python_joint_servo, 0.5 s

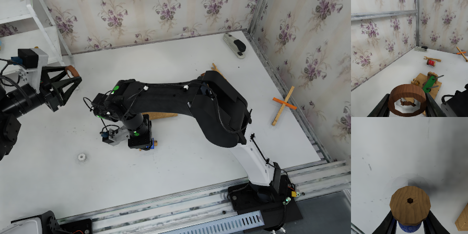R joints 57 125 101 -72 3 -28, 223 16 44, -2 -14 -99, 99 -11 0, 36. L joints 0 68 43 13 53 13, 336 170 279, 59 -80 -12, -81 -59 -7, 47. Camera -115 -8 712, 52 -12 -84, -21 -98 0
right.servo_j([0.986, 2.190, 1.756, -1.257, 0.057, -0.482])
right.gripper.move(0.036)
left.servo_j([0.008, 1.185, 0.751, 0.220, 0.930, 0.231])
left.gripper.move(0.047)

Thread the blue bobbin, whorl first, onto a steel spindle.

right.servo_j([0.985, 1.951, 1.558, -0.859, 0.126, 0.115])
right.gripper.move(0.000)
left.gripper.move(0.002)
